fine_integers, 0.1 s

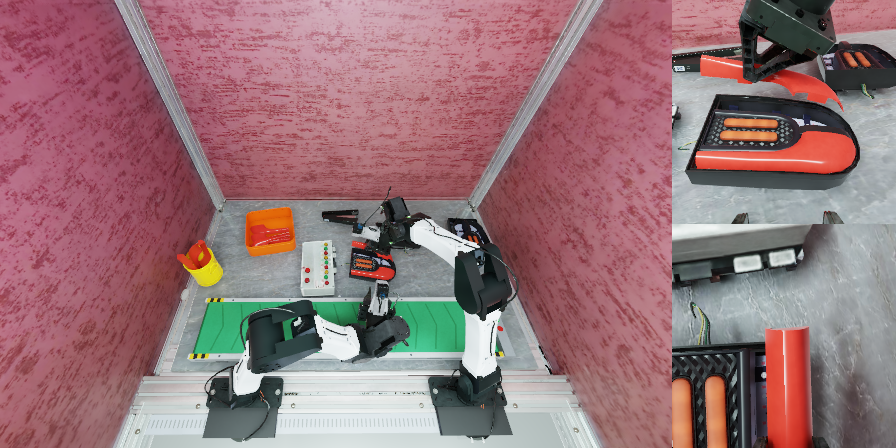R 437 -60 99, 26 49 -83, 96 -19 19, 19. L 254 -66 111, 96 -12 -24, -13 -99 -3, 34. Camera -120 67 892, 64 -1 -77, -1 -100 1
43744,-5954,9940,-21274,-18577,-8011,1890,25399,-6635,11128,24221,-1885,19077,3389

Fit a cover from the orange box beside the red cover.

43173,-5786,7901,-21077,-18453,-7421,572,25578,-7000,12068,23901,-1281,19203,3422
